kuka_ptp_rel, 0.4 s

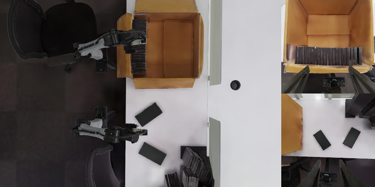R joints -7 76 97 -82 -4 -8, 280 -251 310, 48 2 -88, 4 -100 0, 45. L joints 15 76 99 -85 6 13, 269 283 316, 48 1 -88, 1 -100 -1, 93. Camera 358 -8 1991, -4 -1 -100, 100 1 -4

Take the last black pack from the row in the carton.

R: PTP_REL {A1 28.81, A2 1.59, A3 -1.76, A4 3.08, A5 15.21, A6 24.91}
R: GRIP(26.0)
L: PTP_REL {A1 10.57, A2 3.55, A3 2.78, A4 -1.03, A5 4.88, A6 9.38}
